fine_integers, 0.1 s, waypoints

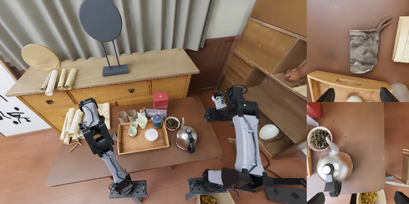R 272 -269 314, 48 1 -87, 1 -100 -1, 92. L 326 419 136, -9 -1 -100, 97 24 -9, 59. Camera -129 68 890, 68 -1 -74, -4 -100 -2
27236,-26916,31392,-30324,-199,-7841,9200,32635,41893,13581,-18917,-24258,1005,5950

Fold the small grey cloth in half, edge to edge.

27232,-26912,31394,-30323,-200,-7840,9200,33336,41839,14575,-19462,-24549,171,6044
